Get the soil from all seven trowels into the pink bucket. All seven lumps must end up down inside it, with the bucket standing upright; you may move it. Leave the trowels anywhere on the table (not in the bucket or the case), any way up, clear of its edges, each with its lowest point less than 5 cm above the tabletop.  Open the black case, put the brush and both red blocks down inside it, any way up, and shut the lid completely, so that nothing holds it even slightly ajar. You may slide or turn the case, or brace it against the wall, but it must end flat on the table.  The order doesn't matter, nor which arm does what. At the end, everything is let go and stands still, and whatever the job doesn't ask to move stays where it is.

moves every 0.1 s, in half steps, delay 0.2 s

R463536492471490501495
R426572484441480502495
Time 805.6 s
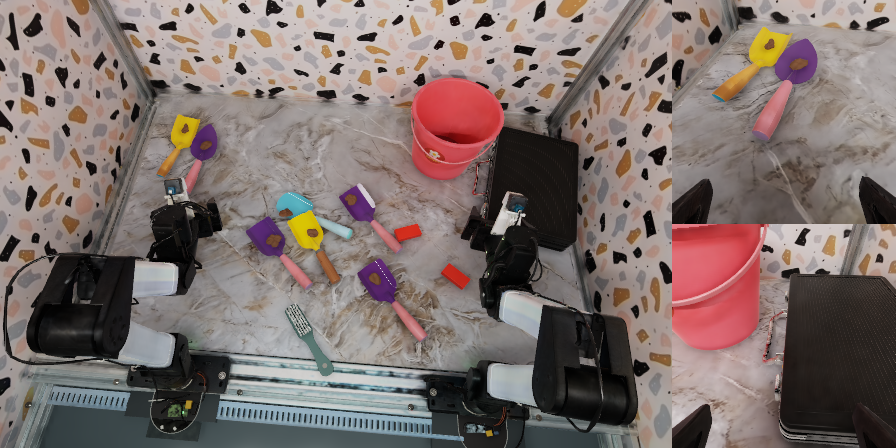C563 R595698359521534592598501478093 L421707369482542589598501519093

R380562497430468500494
R355534512432460498494
R347522514431458496494
R350532509426458493494
R354546498421460488494
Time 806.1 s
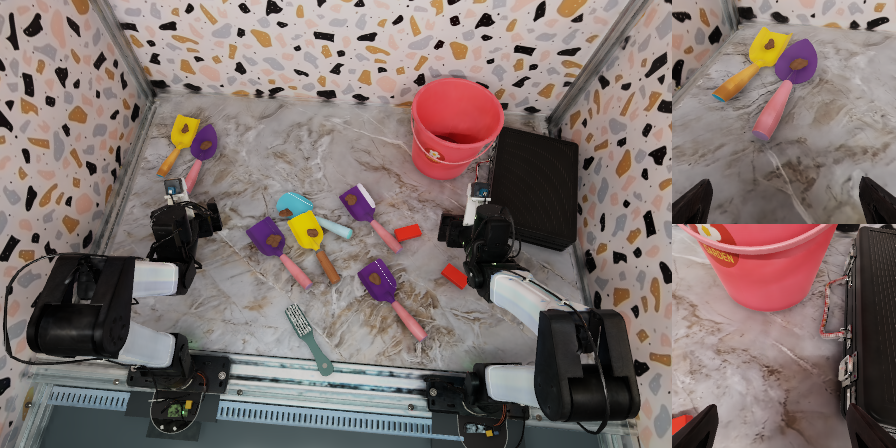C563 R572702364501561580600497502082 L421707369482542589598501519093

R354548489419460486494
R356540489423462485494
R358530492425464485494
R373524491430468484494
R386522486434470483494
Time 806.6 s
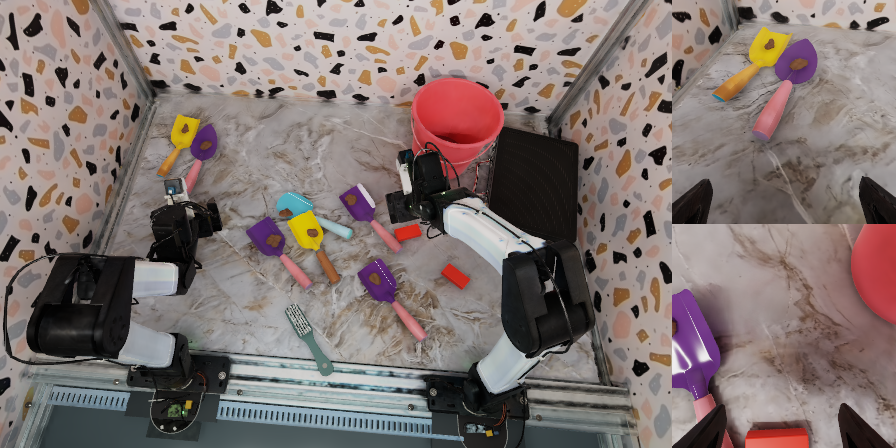C563 R541706373489587547595496531071 L421707369482542589598501519093

R401516497454476486494
R409510515471480490494
R447510502480486494494
R478510487485492495494
R501512471486496495494
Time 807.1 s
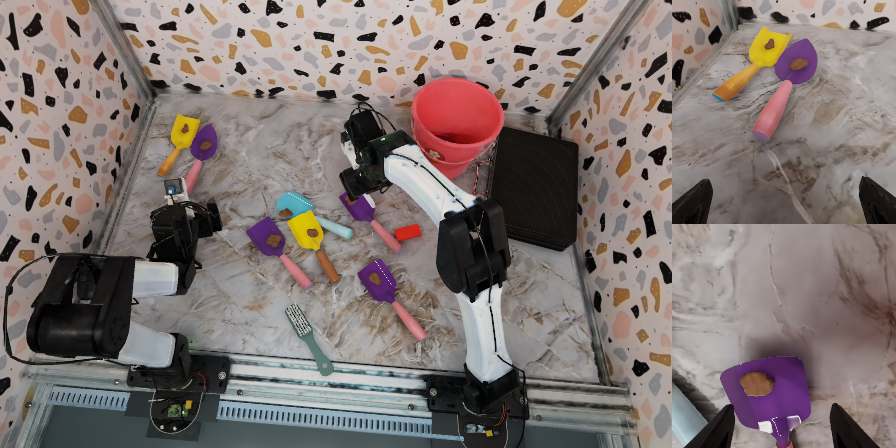C563 R517706383487595528589499545060 L421707369482542589598501519093

R503508477488496495494
R500506484493496497494
R499506486493496497494
R496504491496498499494
R496502493496498499494
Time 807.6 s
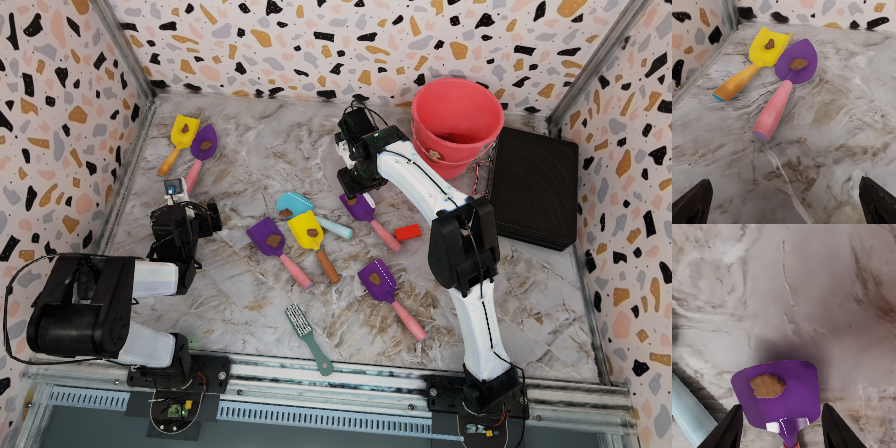C563 R518707380488596524589499546050 L421707369482542589598501519093

R495502497498498500494
R494502499500498500494
R496504499500500500494
R498504500
hold
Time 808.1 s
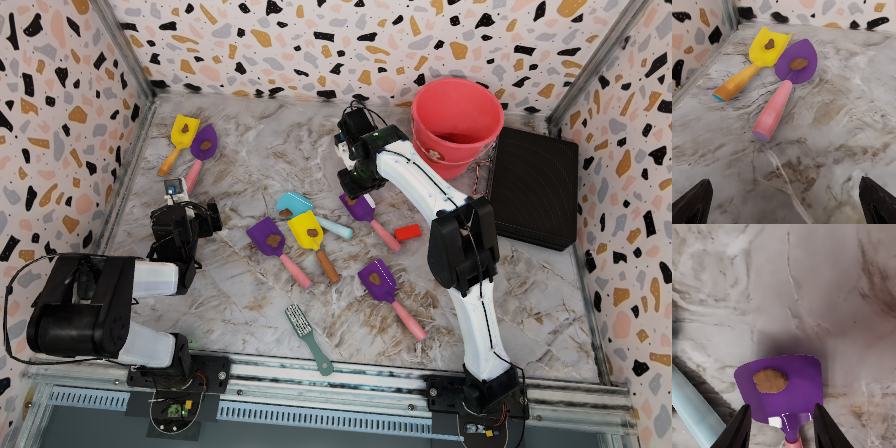C563 R518707379489597522588500547039 L421707369482542589598501519093

hold
hold
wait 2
R488518509505500503505
R477538514510500506505
R481562505507500503500
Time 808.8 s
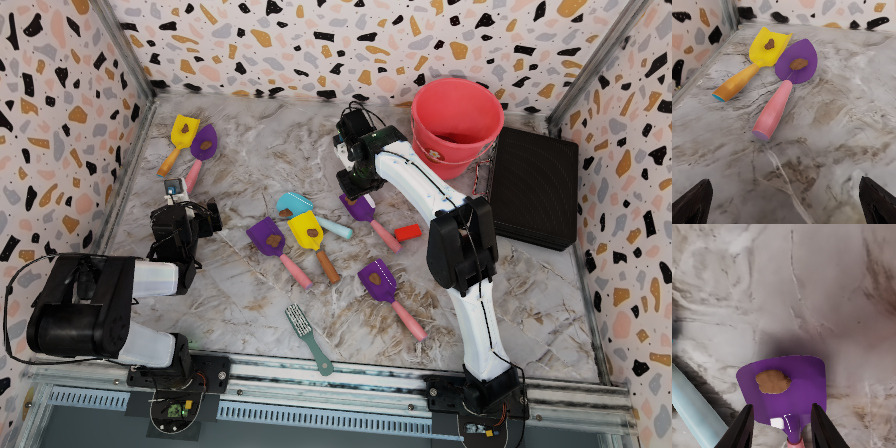C563 R517708379488597522588500547039 L421707369482542589598501519093

R489578490500500498500
R494564493
R496548501
R500538502500504500500
R501536498
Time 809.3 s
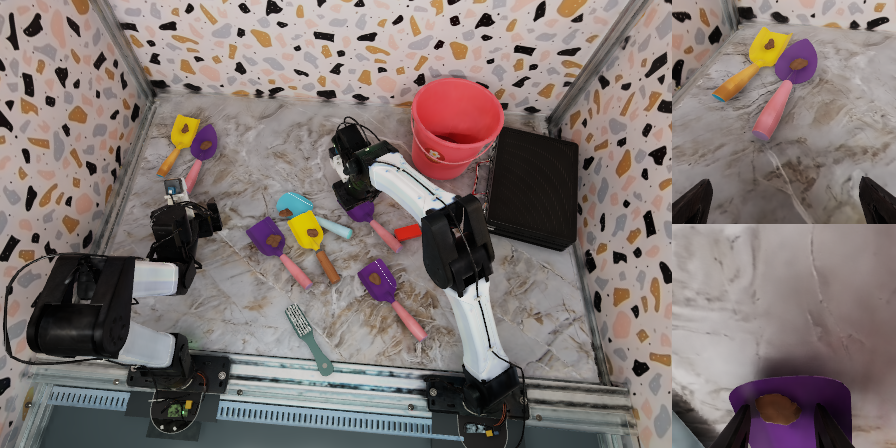C563 R515719378488597522588500548042 L421707369482542589598501519093

R504532493
R506526490
R504520493498502499495
R506520490495502497495
R506518490495502497494
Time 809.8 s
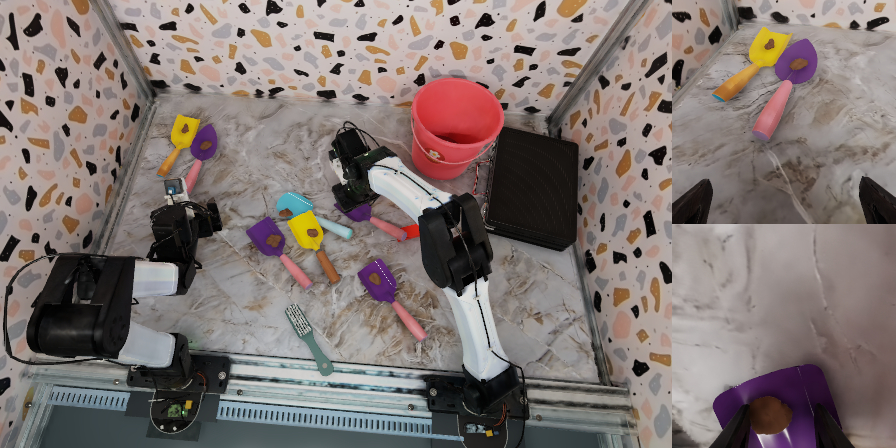C563 R515721379487596524588500548040 L421707369482542589598501519093

R508518490495502497494
R508518490495500497494
R508516490495500497494
R510516489495500495494
R510514489495500495494
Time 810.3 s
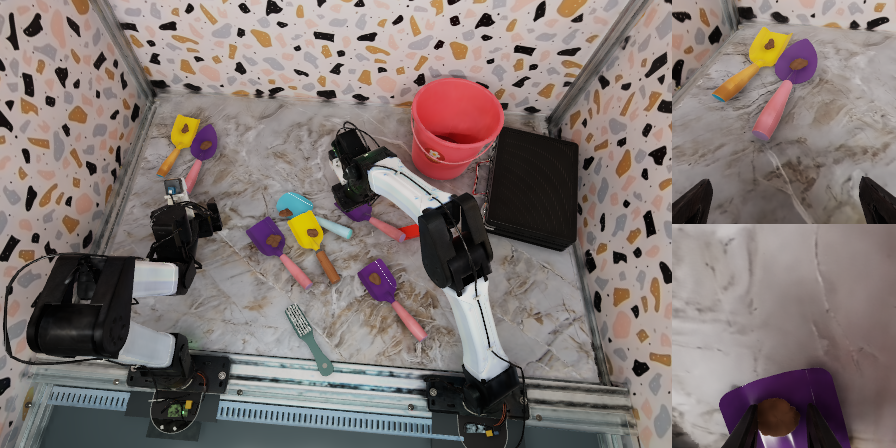C563 R514721379486596524588501548030 L421707369482542589598501519093

R512500489495502495494
R512484489495502495494
R512460489495502495495
R512436489495500495495
R509424494499500496507
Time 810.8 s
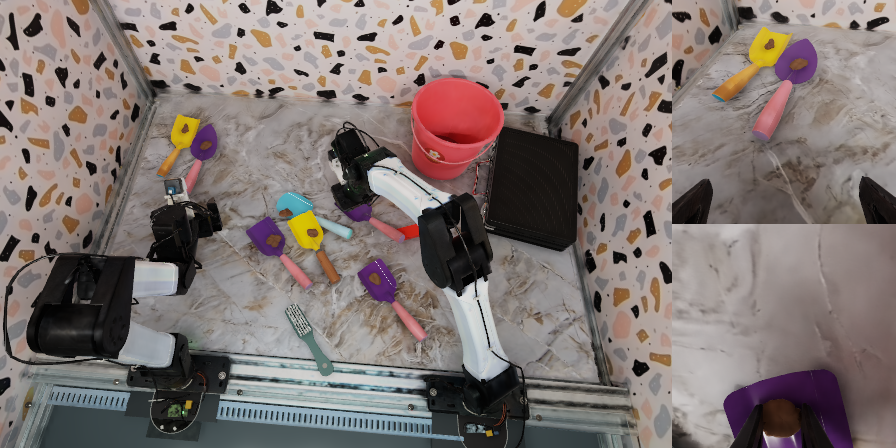C563 R514721378486596523588501547024 L421707369482542589598501519093

R506422501
R506438501
R505446503
R503452505
R500452508507500503500
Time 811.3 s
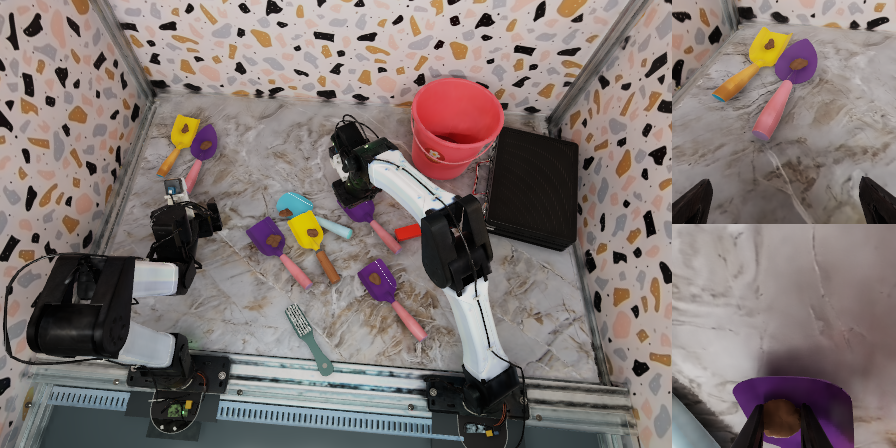C563 R515716377489598519588501547024 L421707369482542589598501519093

R499450513509500502500
R497450513509500502500
R499458513509500502500
R501472506506500501500
R502480501
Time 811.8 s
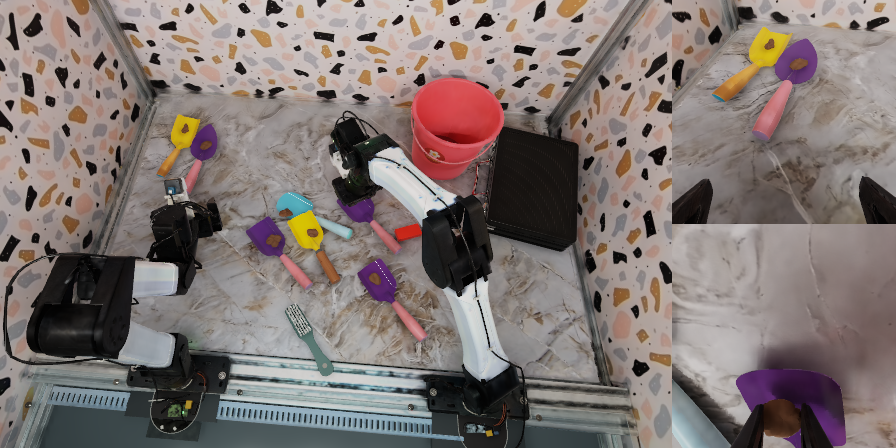C563 R515713378489597520588500547024 L421707369482542589598501519093

R500482502
R500488500
R500496500
hold
R500504500
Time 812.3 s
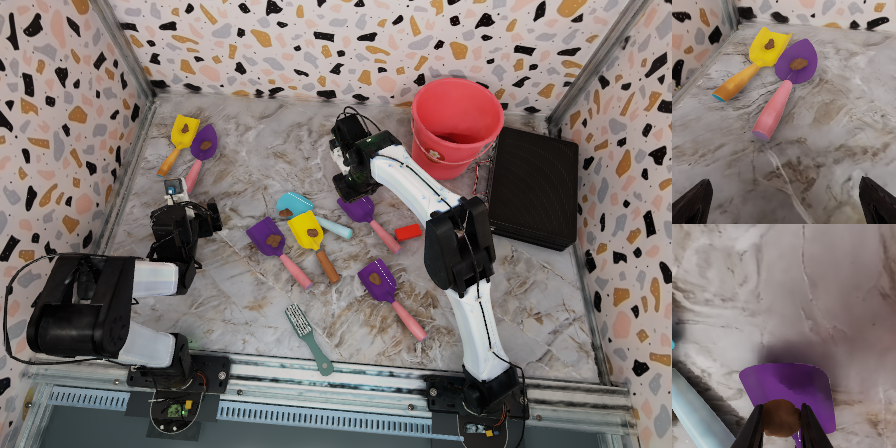C563 R515710378489597522588500547024 L421707369482542589598501519093

R500506500
R500506500
R500506500
R500506500
R500506500
R500504500
R500504500
R500504500
R500504500
R500504498
R500504498
R524476496500504500500 L526532479469508501495
R547446497502510500500 L550562457440516500495
R576404499507516503500 L578550457428524501494
R597366502511520504500 L594532461426528501494
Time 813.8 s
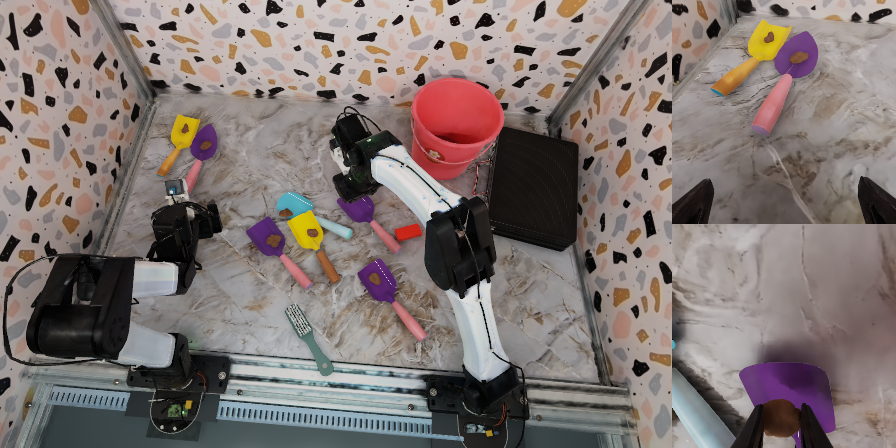C563 R516709377489597522588500547024 L423710367485551585599503516089

R611348509516524507500 L605524459420532502494
R612350513518524506500 L609522450415534504494
R607360528520522506500 L614524442407536508494
R605368543524522507500 L614530436400536513494
R610382566530524507500 L616526442405536516494
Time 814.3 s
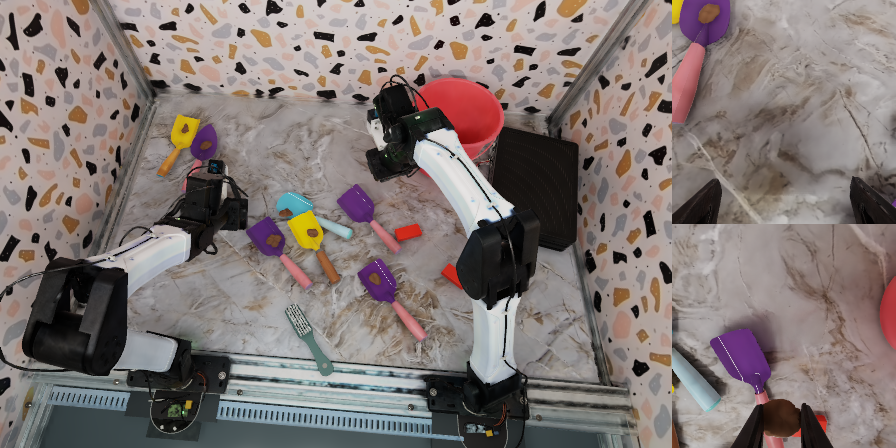C563 R536683381489593534595500533024 L446707368502579561599505490078

R618396583535526508500 L614516451410536517494
R619418605539526507500 L598508473433528514494
R618442624541526507500 L585504492453522511494
R604494638536524506500 L541508482469512509494
R595534640530520503500 L511510475478506509494
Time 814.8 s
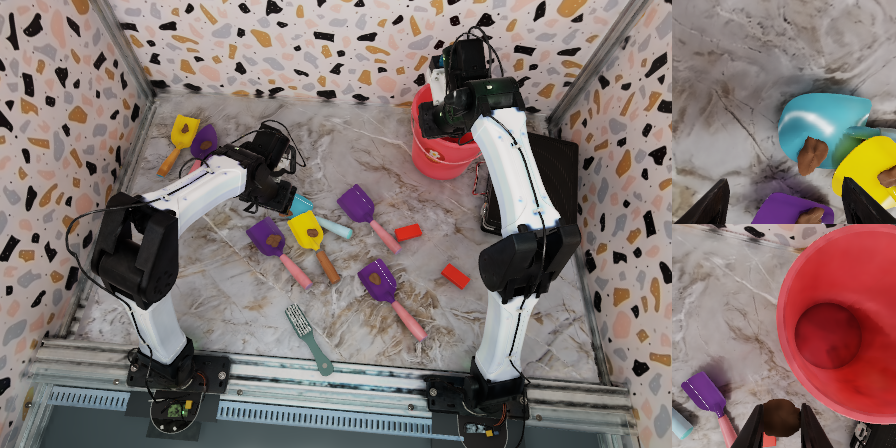C563 R560660397492581558599500513024 L473706371507597525594502466068

R572552614519516502500 L490512467481502508494
R555544594515512503500 L488510474485502508494
R529516561515506501500 L492508483491502504494
R511496538513502501500 L495506489493502504494
R502488526511500502500 L496506491495500503494
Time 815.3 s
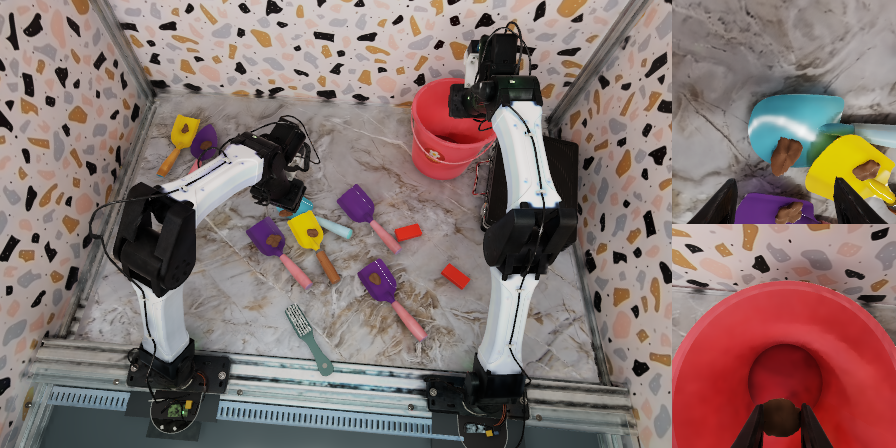C563 R576670414499576565600500501024 L475707369505598518593502464057

R503492522508500500500 L497506495495500503494
R503496520506500501500 L499504496496500501494
R502504518 L500502498498500500494
R502506516 L500500500500500500494
R503508512
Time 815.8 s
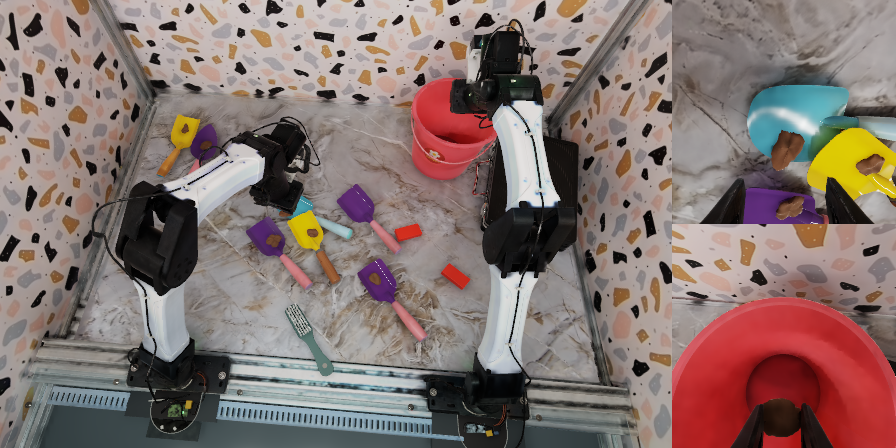C563 R576668416499574568600500501024 L475708368504599515593502463046

R501504506
hold
R498494500
R500494500
hold
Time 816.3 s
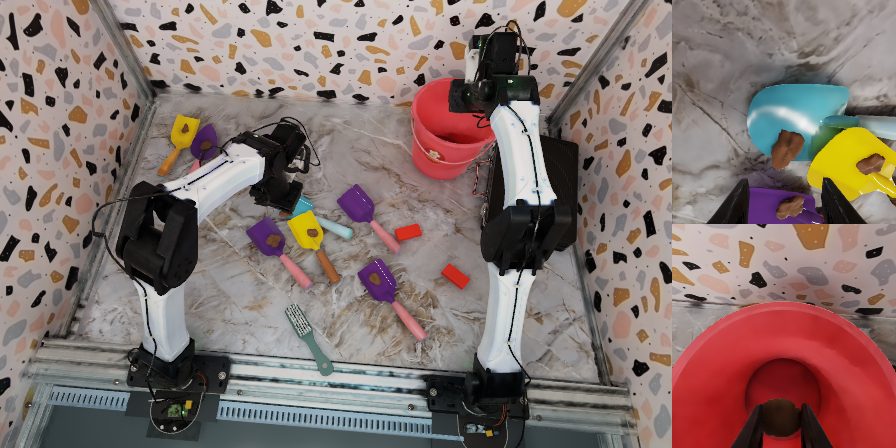C563 R576669418499573568600500501024 L475708368504599515593502463043

hold
R500504498
R500506498
R500504498
R500504498
R500504498
R501504498
R501504498
R500504498
R500504498
R500504498
R500504498
R501538504494500499500 L507522513496516501495
R500570508488500501500 L514544523491532504495
R501614512480500501500 L513564520489530505500
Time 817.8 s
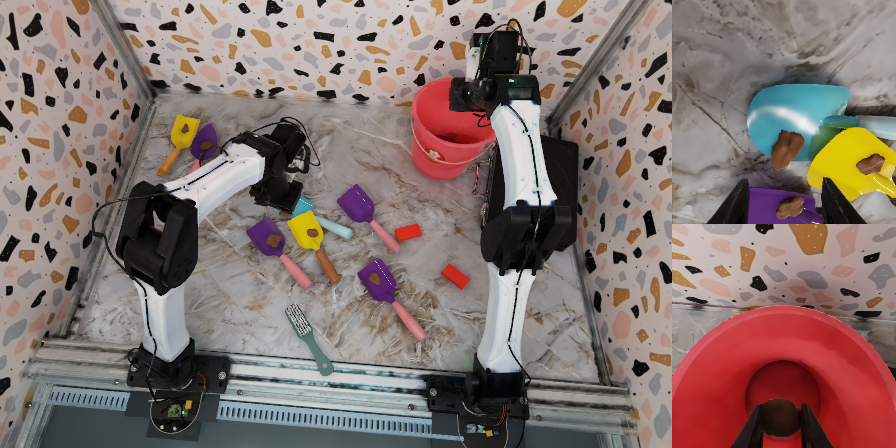C563 R576668418499573569600500501024 L475708368504599515593502462041

R499640515475500500500 L501576506487520507500
R499642513475500500500 L492562492491510504500
R498628511477500499500 L492546494494504501500
R500604508482500500500 L489544490494502501500
R499588506485500499500 L489546486493500504500
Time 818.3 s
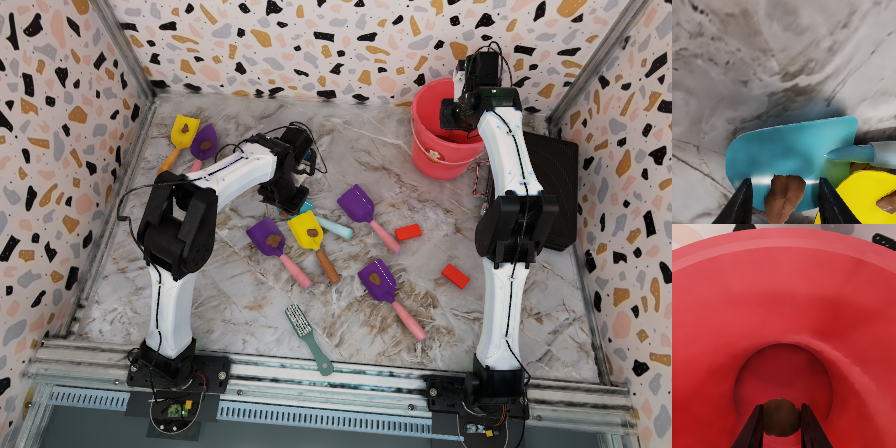C563 R576694419500584555600500501024 L477718371503599510587502450039

R501568504490500500500 L486542485493498504500
R501556504492500500500 L487532487493498504500
R499532506496500501516 L489524488493498504495
R499516506498500500516 L489522488493498504495
R499500506502500500510 L489520488493498504494
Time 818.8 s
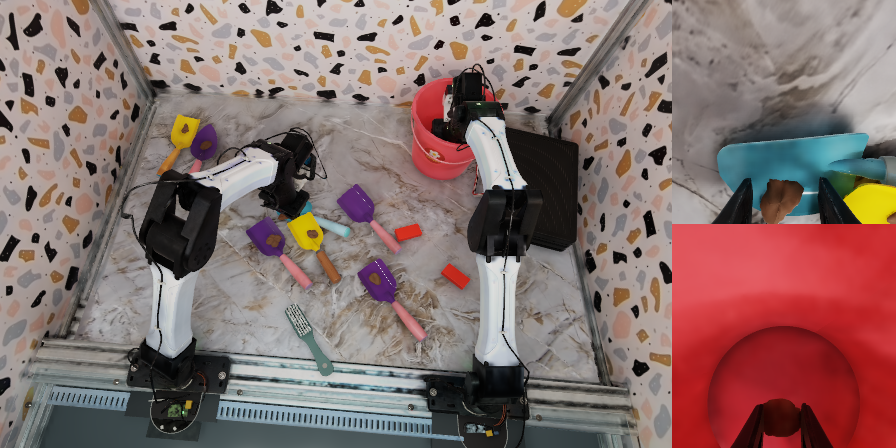C563 R576710419500589546600500501029 L477721371503599510586502450037

R500488502 L489518488495498503494
R500490502 L489518488495498503494
R500490502 L487516489493498504494
R500490502 L487500489493498504494
R500490502 L487482489493498504494
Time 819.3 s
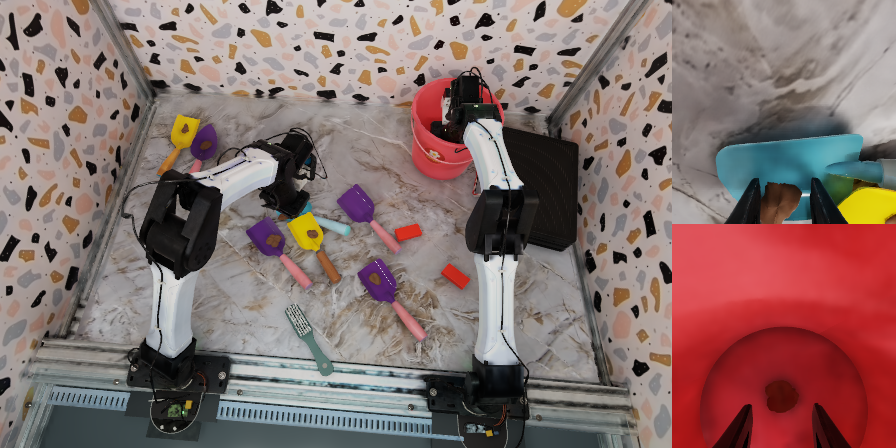C563 R576712420500589546600500501039 L478722371505599510586501450026

R500490502 L487458489495498505494
R500490502 L490436492495498505494
R500490500 L496424499500500502494
R500492500 L502416508504500499494
R500492500 L501434506506500499495
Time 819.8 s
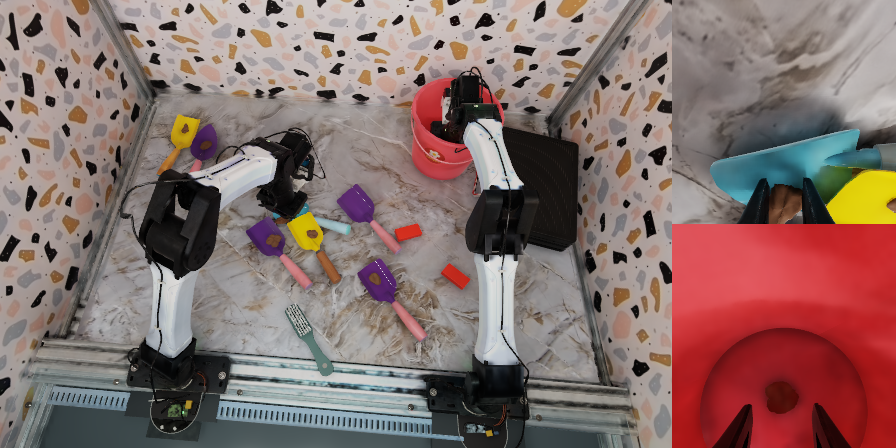C563 R576711420500589546600500501039 L476719369502600505587501450016

R500490500 L501444506508500498495
R500488500 L502452508508500498495
R500490500 L503454512509500496495
R500490500 L505454513511500495500
R500490500 L506454517513500495500
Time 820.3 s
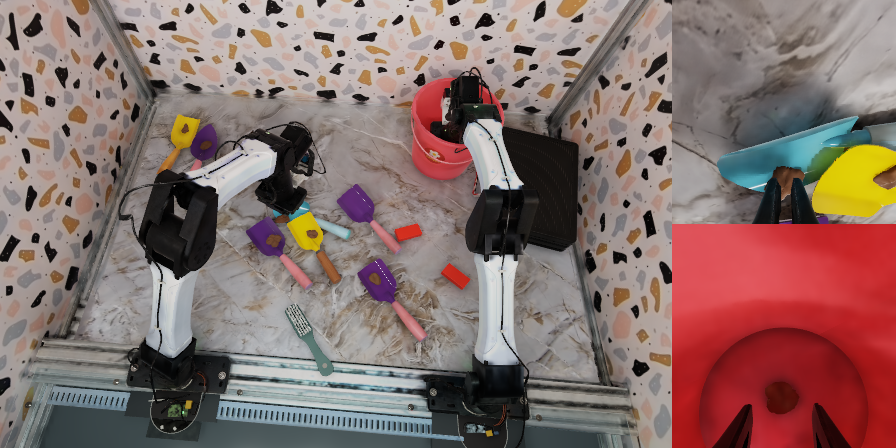C563 R576712420500589546600500501039 L475716367500600502587501450000

R500494500 L508454515511500495500
L507460513511500495500
L504472509507500496500
L500492502
L500506498
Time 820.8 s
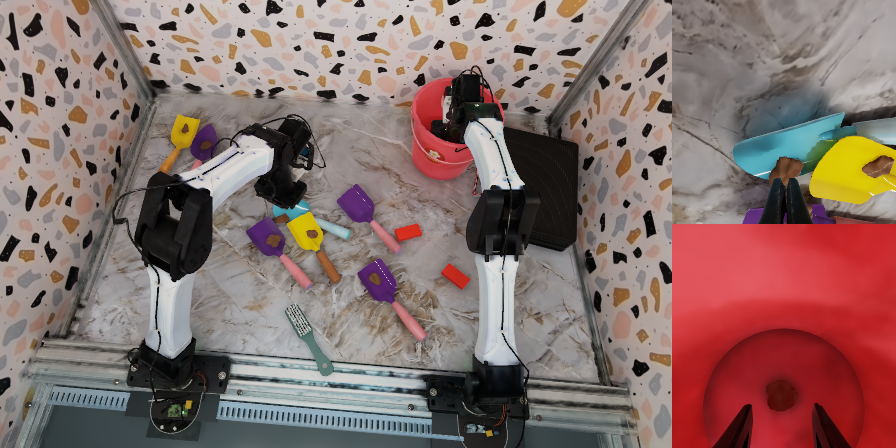C563 R576710420500588547600500501039 L476710370503600508587501450000

L500510498
L500508498
L500508498
L500508498
L500508498
L500508498
L500508498
L500508498
L500508498
L500508498
L500508498
L500508498
L500508498
L500508498
L500506498
L500504498
hold
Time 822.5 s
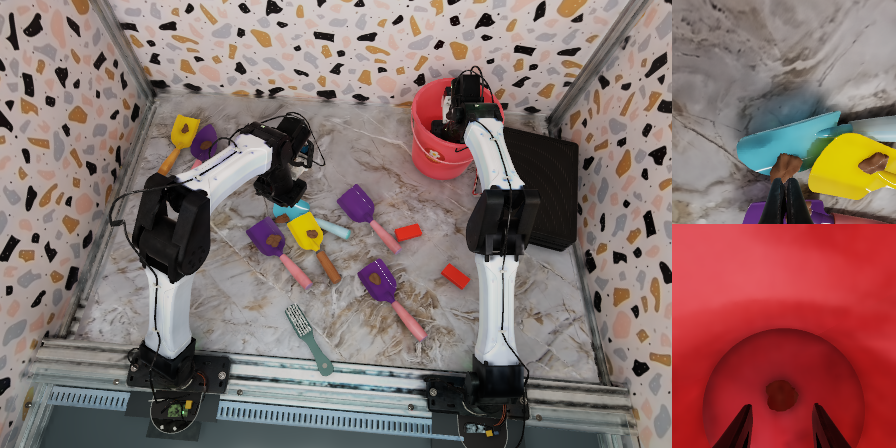C563 R576710420500588547600500501039 L476710370503600508587501450000

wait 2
R500472502504500501500 L500500498500500500538
R500442502511500502500 L500500498500500500538
R499398504521500501500 L494506501507502496522
R499362506529502501500 L489508505517506492500
R502338500535502502500 L481514496517504492500
